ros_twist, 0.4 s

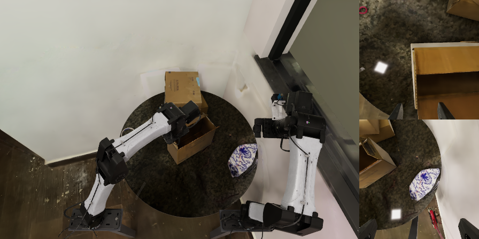R 273 -352 426, 45 2 -89, 0 -100 -2, 95. L 318 -7 274, 23 3 -97, 53 -84 9, 41. Camera -116 -15 1114, 53 -2 -85, 0 -100 2

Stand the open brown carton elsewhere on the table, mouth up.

right_twist: {linear: {x: 0.000, y: 0.000, z: 0.000}, angular: {x: 0.00, y: 0.00, z: 0.00}}
right_gripper: {position: 0.095}
left_twist: {linear: {x: 0.001, y: -0.013, z: -0.008}, angular: {x: -0.01, y: 0.01, z: 0.02}}
left_gripper: {position: 0.040}
